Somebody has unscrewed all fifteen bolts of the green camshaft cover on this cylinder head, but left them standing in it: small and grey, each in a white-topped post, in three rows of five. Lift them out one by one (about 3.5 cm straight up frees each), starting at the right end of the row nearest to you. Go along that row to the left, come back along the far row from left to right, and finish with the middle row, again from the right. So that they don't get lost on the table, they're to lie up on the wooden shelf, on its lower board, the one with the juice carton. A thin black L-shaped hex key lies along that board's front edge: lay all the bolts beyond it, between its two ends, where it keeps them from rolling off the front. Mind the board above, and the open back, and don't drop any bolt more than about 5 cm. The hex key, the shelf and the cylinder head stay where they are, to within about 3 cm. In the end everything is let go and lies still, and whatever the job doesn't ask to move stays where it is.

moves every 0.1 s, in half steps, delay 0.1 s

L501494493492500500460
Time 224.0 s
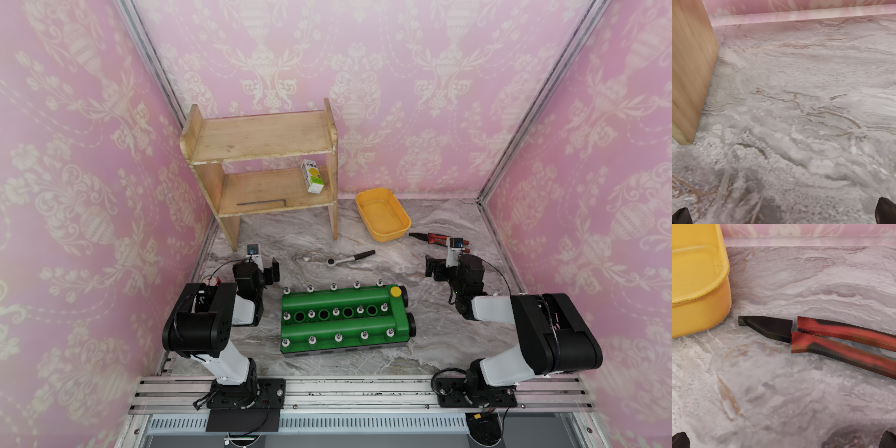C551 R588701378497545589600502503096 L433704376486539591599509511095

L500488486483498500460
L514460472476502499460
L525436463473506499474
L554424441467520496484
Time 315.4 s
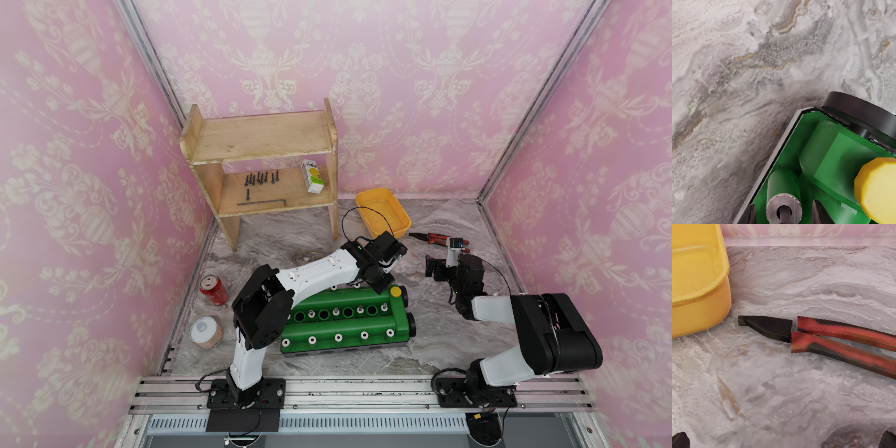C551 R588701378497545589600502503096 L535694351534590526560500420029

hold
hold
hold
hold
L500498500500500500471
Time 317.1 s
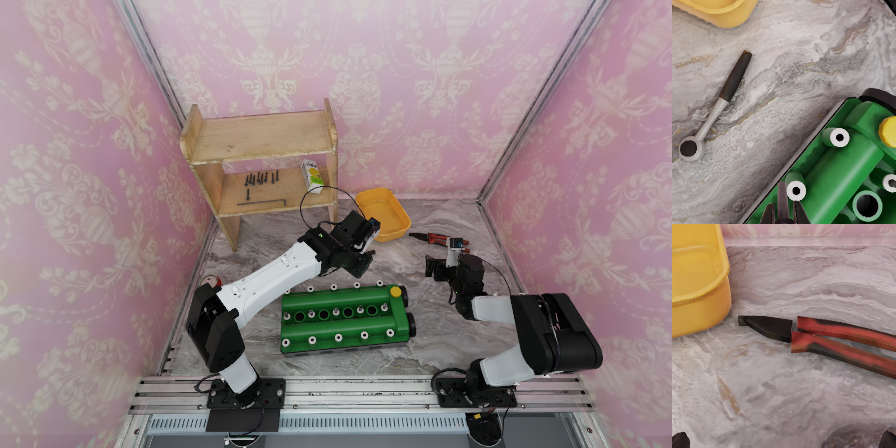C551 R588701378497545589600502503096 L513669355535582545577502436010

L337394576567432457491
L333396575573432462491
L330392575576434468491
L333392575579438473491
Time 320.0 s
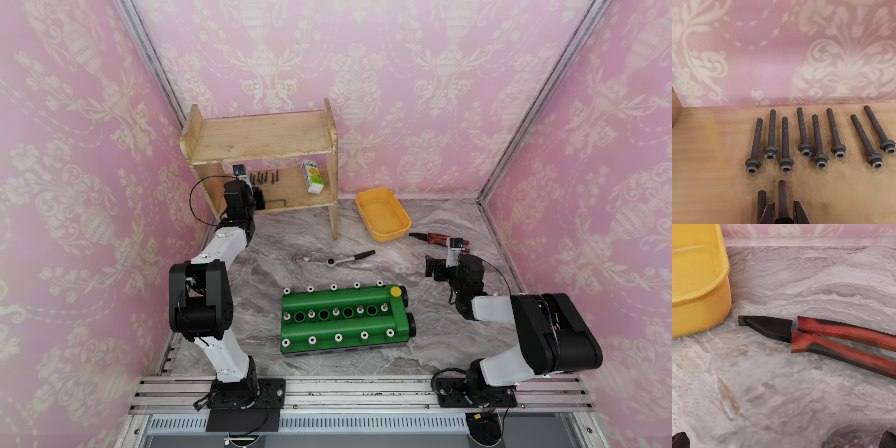C551 R588701378497545589600502503096 L428659418486528595599500515010

L501490501
L501492501
L501492501
L501492501
L501494501
hold
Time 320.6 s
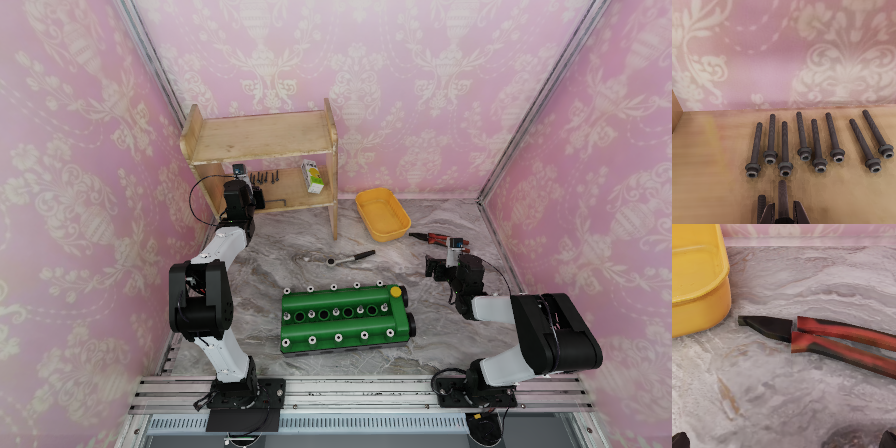C551 R588701378497545589600502503096 L428658418486527595599500514010

hold
hold
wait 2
L500490500500500500521
L500480500500500500521
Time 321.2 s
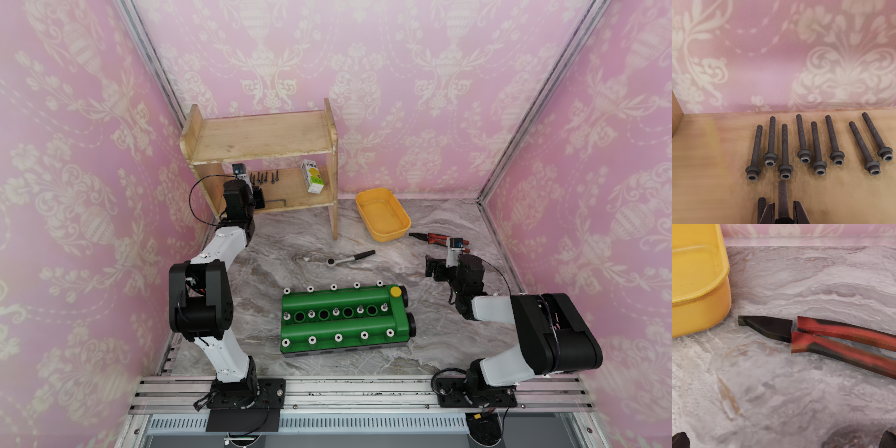C551 R588701378497545589600502503096 L428658419486526595599500514011

L502478477500500500517
L506490453
L510498421494498500500
L514498397496496499500
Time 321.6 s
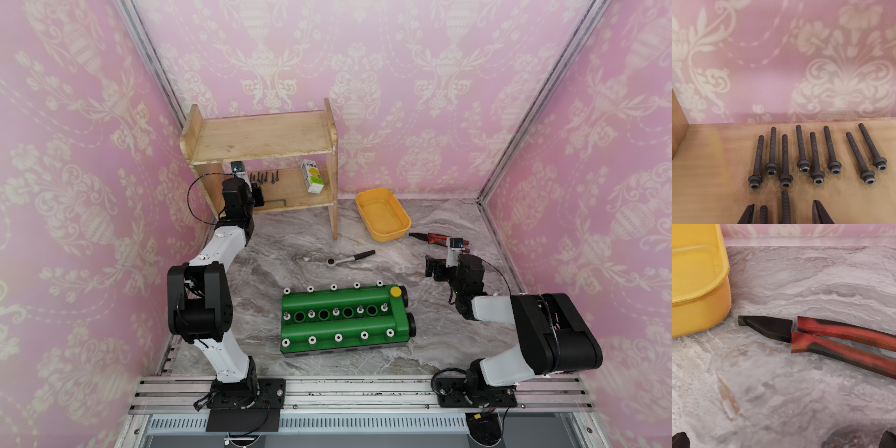C551 R588701378497545589600502503096 L428655417486525596599500514029

L536516371487506499500
L559540353477516498500
L581562347466524498500
L592574350459528496500
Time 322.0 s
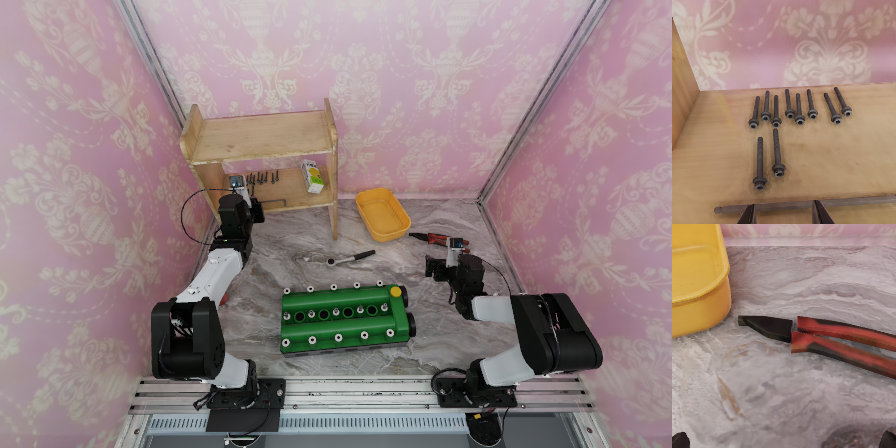C551 R588701378497545589600502503096 L434654398489527596599500511029

L612566361455534498500
L624560367452540501500
L635564372448546505500
L637572373442548508500
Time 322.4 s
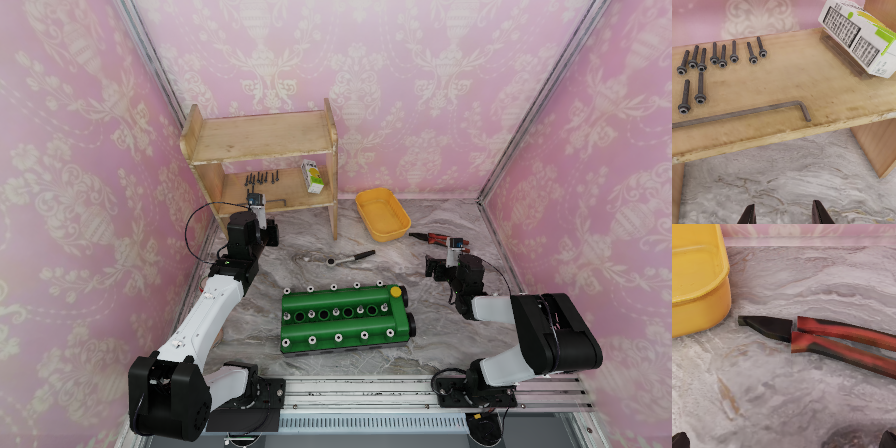C551 R588701378497545589600502503096 L453656379508539592600500491029

L637572379441550515500
L635562383444552518500
L633558386447554521500
L630562389447554526500
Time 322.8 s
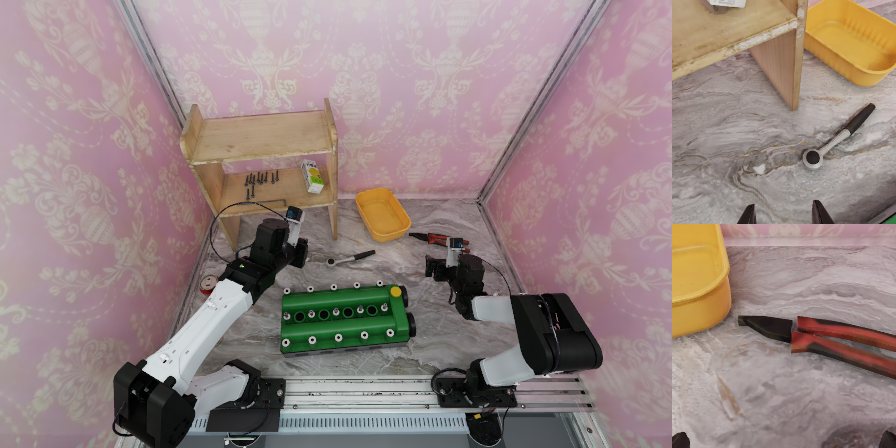C551 R588701378497545589600502503096 L478660363531559575592501461029

L628568391448552530500
L627566392454552533500
L622570398458550535500
L617572402462546536500
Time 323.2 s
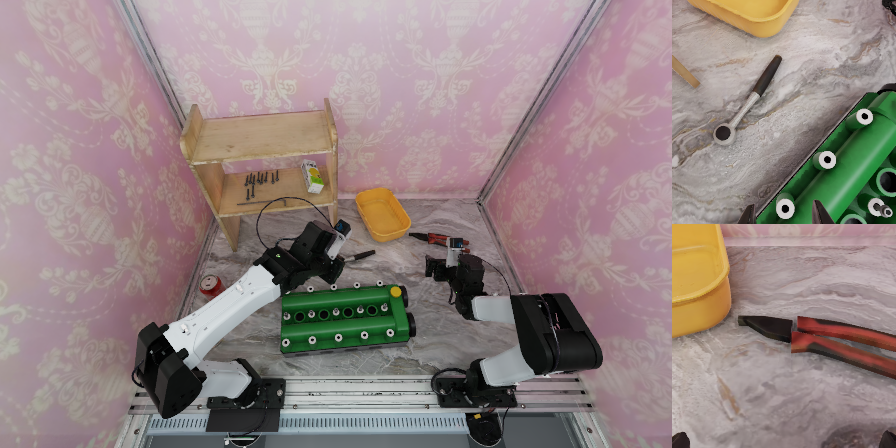C551 R588701378497545589600502503096 L504666349543576550575501434029

L615576411471542533500
L615578419478540531500
L594592432482534527500
L577602444486528523500
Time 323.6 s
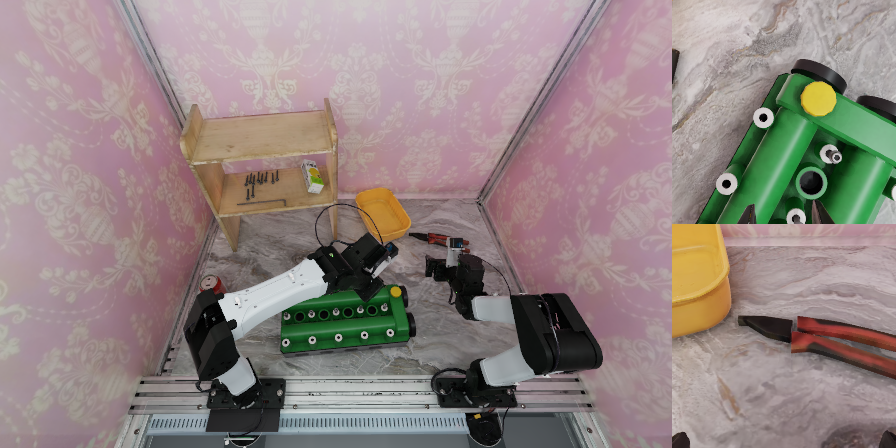C551 R588701378497545589600502503096 L528676338542586529557500418029

L540602464490516516500
L525592483496508507500
L503576491
L489570489496502507500
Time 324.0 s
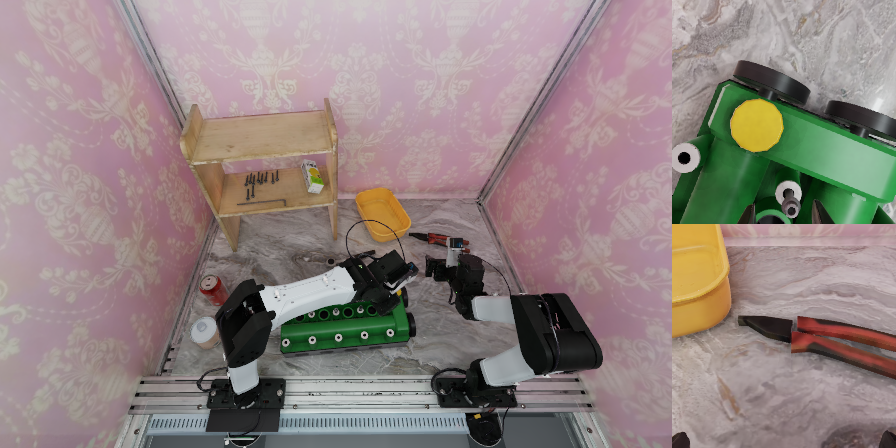C551 R588701378497545589600502503096 L537689333539589522549500413029

L487552487494502509500
L487538487494502509500
L486530486494502509500
L481530485496502510500
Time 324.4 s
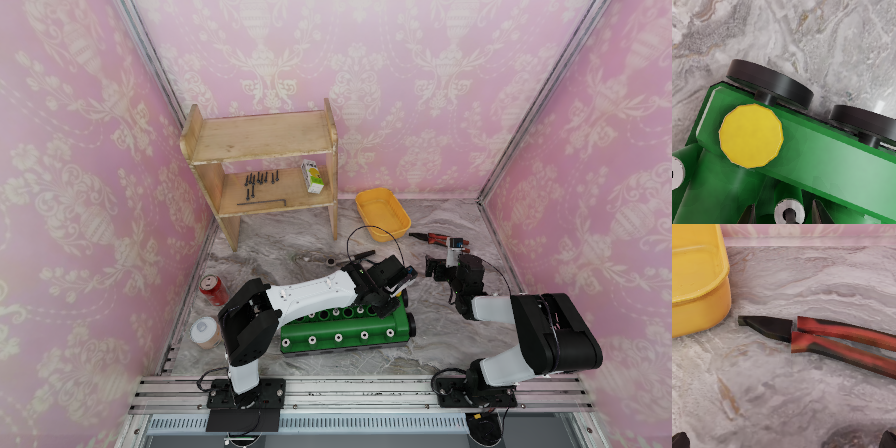C551 R588701378497545589600502503096 L538693334541589523549500413029

L480532483495502511500
L477532483495502511500
L481526485495502511500
L487518487496502507500
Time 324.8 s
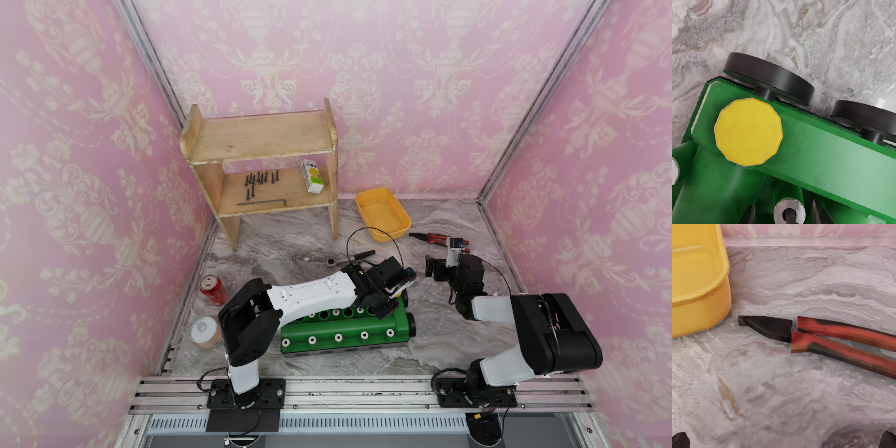C551 R588701378497545589600502503096 L537695333539589522549500413029

L491510492497500506500
L493506493
L494504497
hold
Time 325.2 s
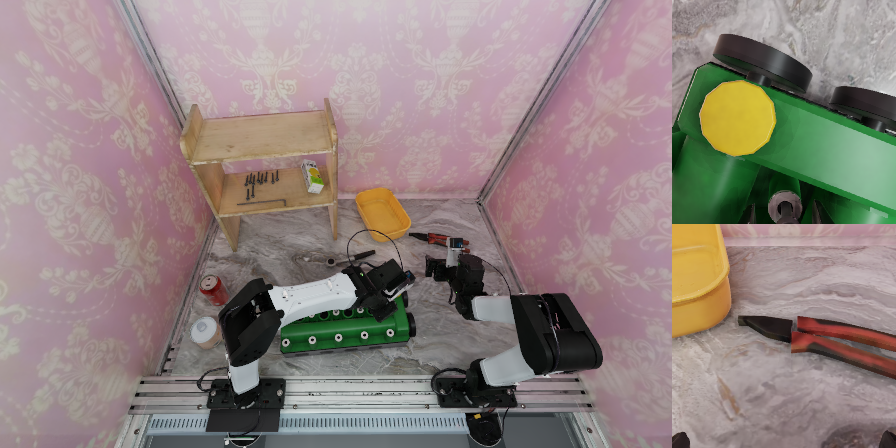C551 R588701378497545589600502503096 L536697332537591521548500412029

hold
hold
hold
L500500500500500500470
L500500500500500500470
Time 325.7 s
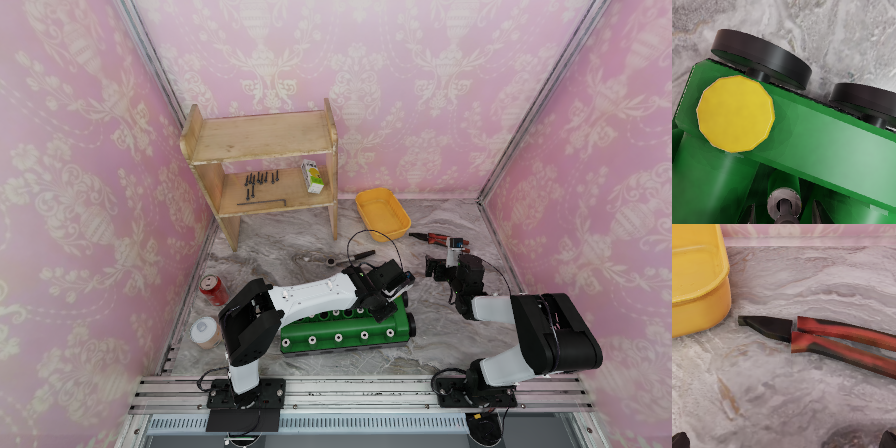C551 R588701378497545589600502503096 L536697332537591520548500412020

L493472499499500501489
L486444495497498503491
L482414499499496504491
L479394502501492501491
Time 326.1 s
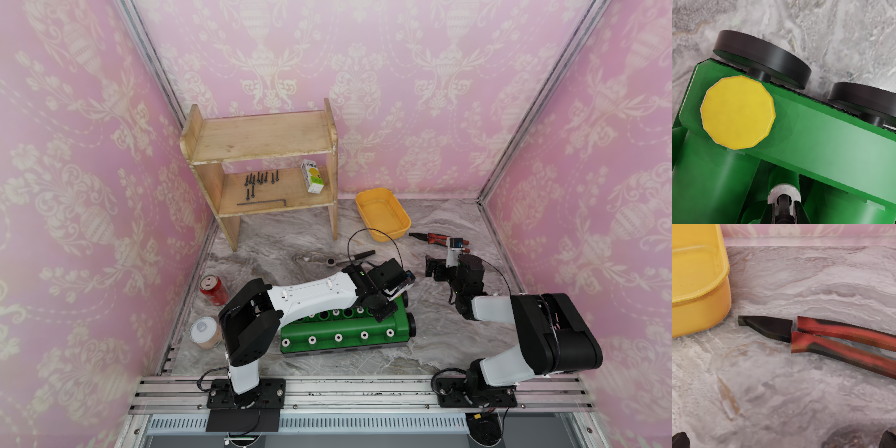C551 R588701378497545589600502503096 L535695332536591520548500412010

L462386513506484494491
L447384526510476487491
L420372551521462473491
L405360578531452460491
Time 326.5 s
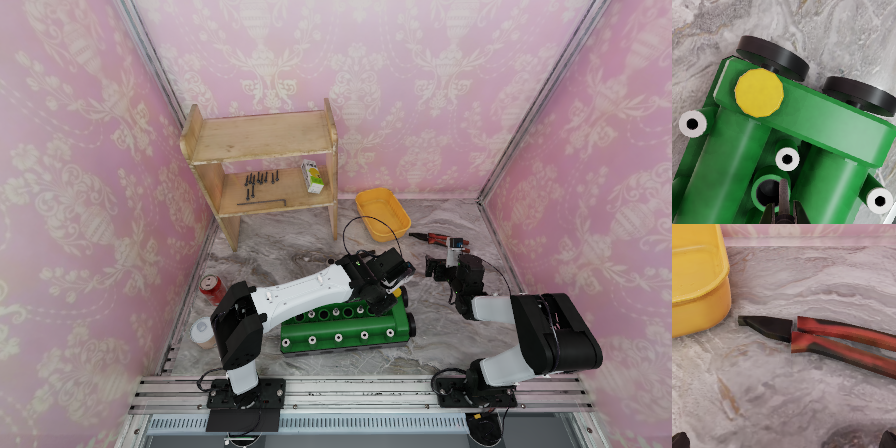C551 R588701378497545589600502503096 L532683332535591522552500415010

L374368592539440454491
L361378600545434451491
L352392601552430453491
L349398604559428454491
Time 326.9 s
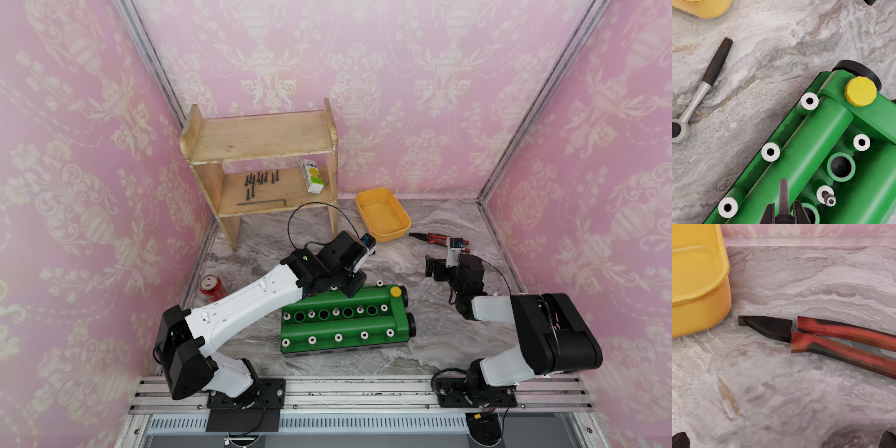C551 R588701378497545589600502503096 L510667343541579546574501433010

L347400603564428459491
L346396604570428462491
L343394604573430468491
L340394604576432473491
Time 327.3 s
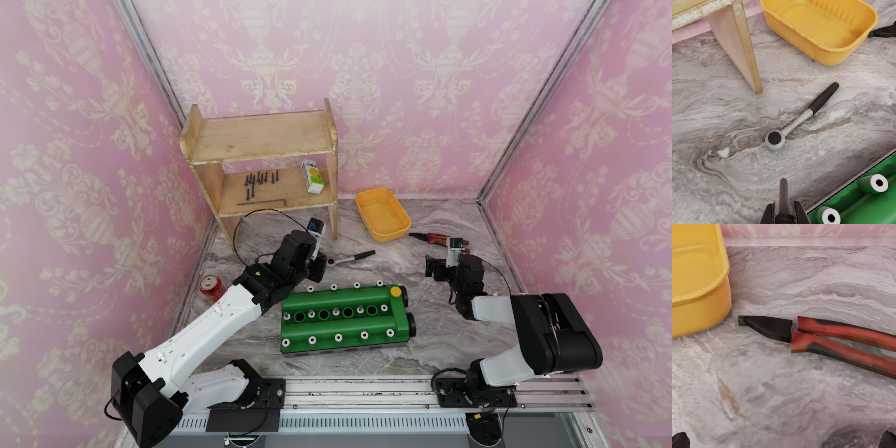C551 R588701378497545589600502503096 L484661356528559576593502464010

L346398604573440479491
L353400603570450485491
L363398607566460492491
L372396612562468496491
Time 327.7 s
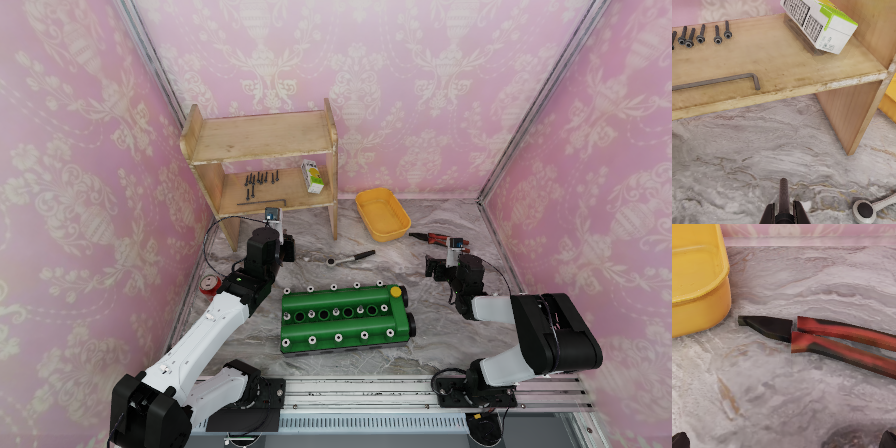C551 R588701378497545589600502503096 L455655374499533594600501501010

L400420620547482498491
L420438623534492499491
L447440632528498500491
L460438636525500500491
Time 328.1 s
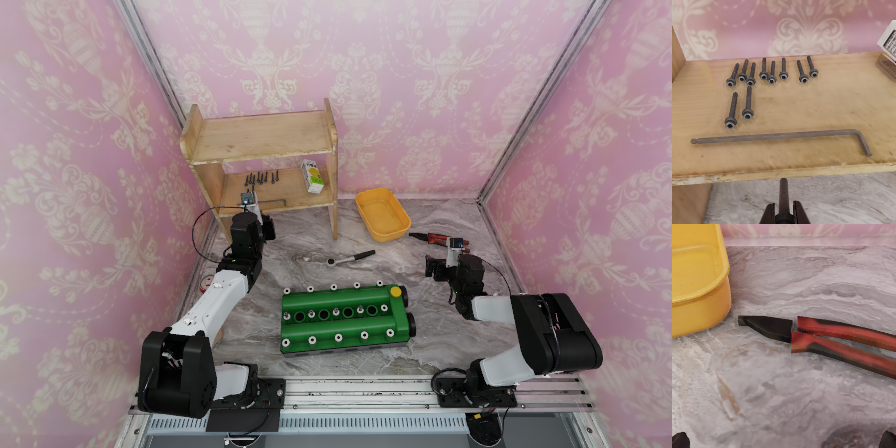C551 R588701378497545589600502503096 L440657390488528595599500512010

L472452626518502501491
L475470612510502501491
L474478581507500501491
L473484560504498501491
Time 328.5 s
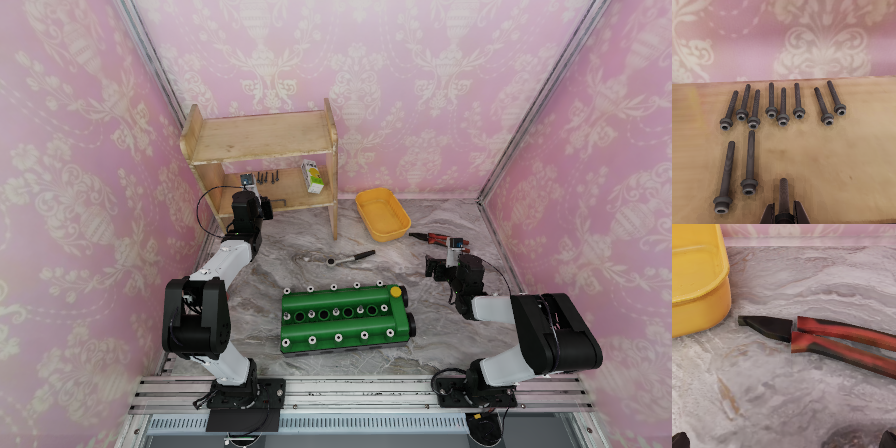C551 R588701378497545589600502503096 L436660410488528595599500513010

L478482531
L485482516
L487482507
L489482506
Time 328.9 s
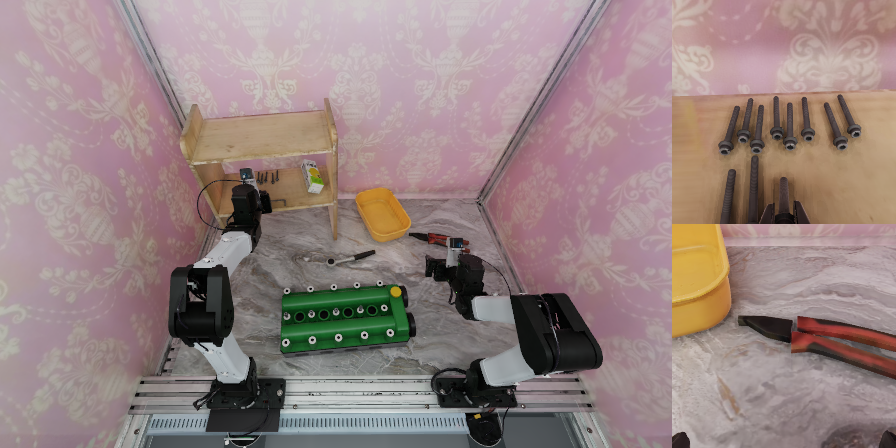C551 R588701378497545589600502503096 L434660415487528595599499514010

L489482506
L489482506
L492482506
L494482506
L499482504
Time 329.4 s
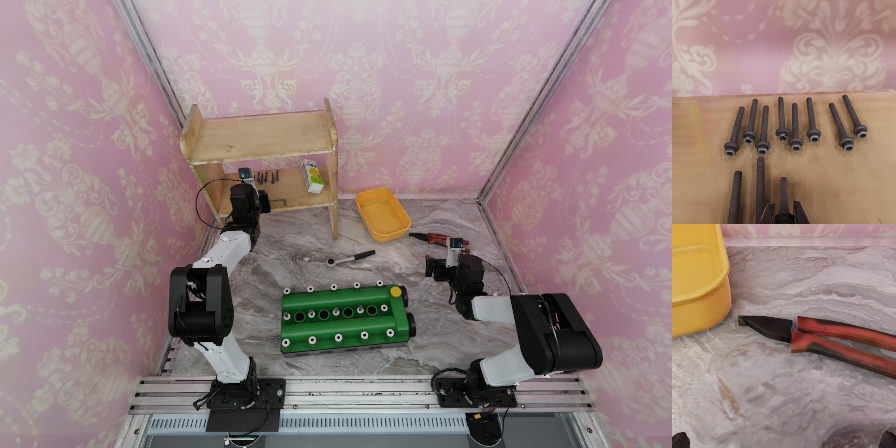C551 R588701378497545589600502503096 L433660415487529595599500514010

L500484503
L500488500
L500490500
L500492500
